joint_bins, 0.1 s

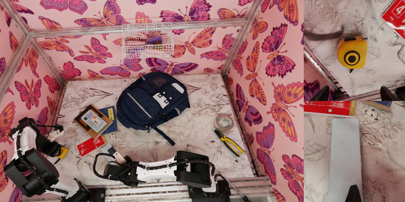R joints 82 110 71 -21 28 39, 141 127 62, 52 36 -78, 58 -82 1, 0. L joints 37 91 67 -67 -2 60, 209 468 93, -6 0 -100, -40 -92 2, 69. Camera -96 -45 983, 54 -1 -84, -5 -100 -3

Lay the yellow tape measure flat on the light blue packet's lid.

133 121 124 121 130 133 0 128 128 128 128 128 128 191
